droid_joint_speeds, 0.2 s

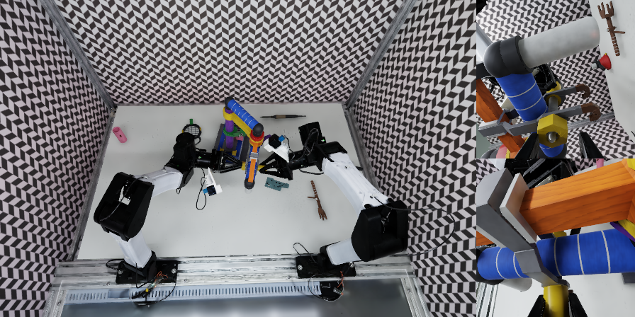R joints 12 87 66 -45 -61 -45, 284 -91 211, 1 89 -46, 95 -14 -26, 20. L joints -24 104 53 45 75 115, 300 -8 208, -16 -99 -2, 31 -3 -95, 37. Camera -92 19 943, 49 -3 -87, -3 -100 2

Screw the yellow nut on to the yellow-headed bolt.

[0.00, 0.00, 0.00, 0.00, 0.00, 0.00, 1.00, 0.02, 0.00, 0.02, -0.02, 0.01, 0.01, 0.60]
